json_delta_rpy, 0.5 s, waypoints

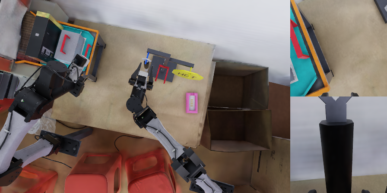R 460 74 188, 100 0 -1, 0 -100 -2, 46. L 348 293 259, 52 -21 -83, -37 -93 0, 23. Camera 290 26 1010, 6 2 -100, 28 -96 0

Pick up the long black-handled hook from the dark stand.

{"right": {"position": {"x": 0.8, "y": 1.1, "z": -7.3}, "rotation": {"roll": -1.1, "pitch": 0.7, "yaw": 0.3}}, "left": {"position": {"x": 0.3, "y": -0.1, "z": 0.8}, "rotation": {"roll": 0.0, "pitch": -0.1, "yaw": 0.0}, "grip": 0.26}}
